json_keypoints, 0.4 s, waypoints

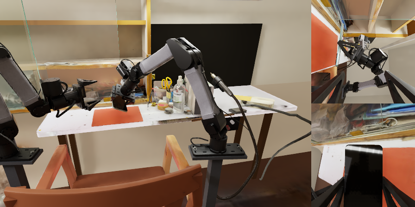R 342 24 82, 44 49 -76, 26 -87 -42, 79. L 232 111 176, 66 -75 4, -1 5 100, 91. Camera -628 -134 475, 92 -3 -39, -4 -100 0
{"right": {"points": [289.9, -34.4, 173.1, 329.6, 67.4, 103.0, 354.9, -18.7, 61.9]}, "left": {"points": [153.1, 201.0, 171.6, 232.0, 113.4, 231.5, 232.5, 108.3, 120.8]}}

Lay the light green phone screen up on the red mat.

{"right": {"points": [292.6, -8.4, 146.0, 328.4, 53.5, 41.1, 357.1, -23.9, 37.8]}, "left": {"points": [153.2, 200.8, 171.4, 232.1, 113.2, 231.7, 232.6, 108.2, 120.1]}}
